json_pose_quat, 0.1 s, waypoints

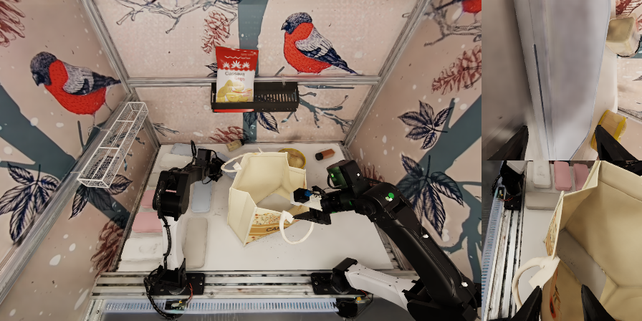R 157 -112 303, 14 71 -69, 99 -6 14, 41. L 529 161 35, 56 -47 -69, 53 -44 73, 66. Camera -124 58 887, 64 1 -77, 0 -100 -1
{"right": {"position": [0.157, -0.112, 0.303], "rotation": [0.218, -0.649, -0.652, -0.327], "gripper": 0.041}, "left": {"position": [0.529, 0.161, 0.035], "rotation": [0.359, 0.832, 0.389, 0.167], "gripper": 0.066}}

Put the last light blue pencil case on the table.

{"right": {"position": [0.143, -0.126, 0.317], "rotation": [0.221, -0.651, -0.661, -0.301]}, "left": {"position": [0.523, 0.172, 0.068], "rotation": [0.370, 0.827, 0.381, 0.182]}}
